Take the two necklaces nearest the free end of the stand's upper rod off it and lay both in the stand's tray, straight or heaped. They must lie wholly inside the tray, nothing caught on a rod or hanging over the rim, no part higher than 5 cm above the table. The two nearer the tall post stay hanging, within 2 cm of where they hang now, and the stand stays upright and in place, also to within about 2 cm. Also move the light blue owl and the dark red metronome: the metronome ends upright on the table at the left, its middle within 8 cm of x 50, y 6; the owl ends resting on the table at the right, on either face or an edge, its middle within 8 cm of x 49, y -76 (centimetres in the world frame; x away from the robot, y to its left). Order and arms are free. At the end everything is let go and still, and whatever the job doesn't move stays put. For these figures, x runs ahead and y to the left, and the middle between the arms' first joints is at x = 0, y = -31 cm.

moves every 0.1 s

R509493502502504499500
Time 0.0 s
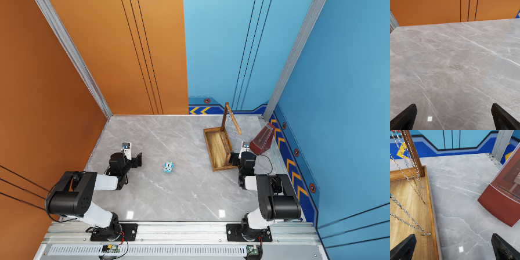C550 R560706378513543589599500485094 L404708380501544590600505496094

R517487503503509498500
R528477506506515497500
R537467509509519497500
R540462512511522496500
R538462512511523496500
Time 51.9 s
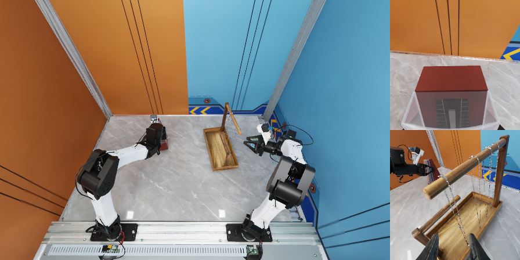C550 R559673375418523553557524579039 L438686411487539591599502514059

L488427505517498494490
L482417505518497494490
L487425505517498494490
L489428504518498494490
L479432504519498494490
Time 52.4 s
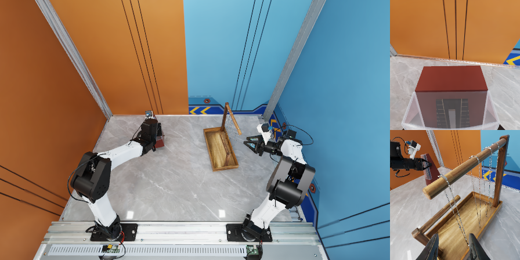C550 R559673375418523553557524579039 L434679412486539591599502515059

L468438504518498495490
L457440503518498496490
L450445501518498497490
L452449500518499498490
L458449501519500498490
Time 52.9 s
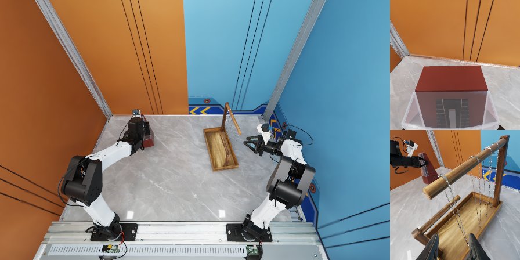C550 R559673375418523553557524579039 L416679412482541590598503518059

L461446503521501498490
L461442504522501498490
L461439505523501499490
L460442505524501500490
L461447505524502500490
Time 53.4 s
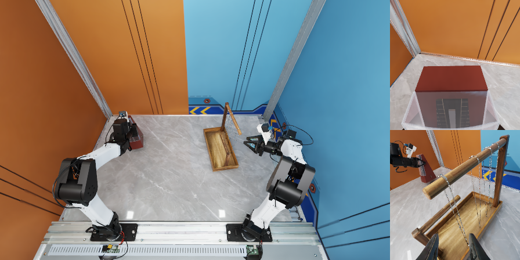C550 R559673375418523553557524579039 L398682411481542589598502520059

L471448505523502501490
L481457506523502501490
L488465508523503502490
L495475506520503502490
L495481506516502502490
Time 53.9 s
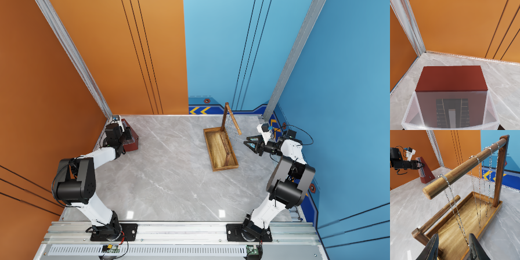C550 R559673375418523553557524579039 L390687410482540590598501519059

L496481505513501502490
L496480505512501501490
L496484503510500501490
L497488502508500501490
L497491501507500500490
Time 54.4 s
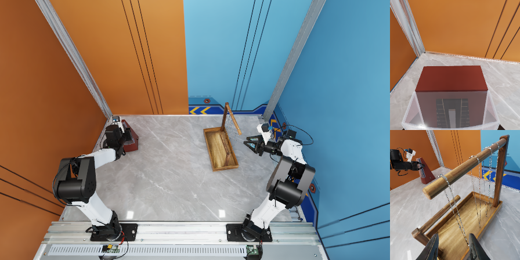C550 R559673375418523553557524579039 L390688410483538591598501518059

L497494501505500500490
L497496500504500500490
L497499499503500500490
L498502498502500500490
L498503498
L497502498
L497502498
L498503498
L498502498
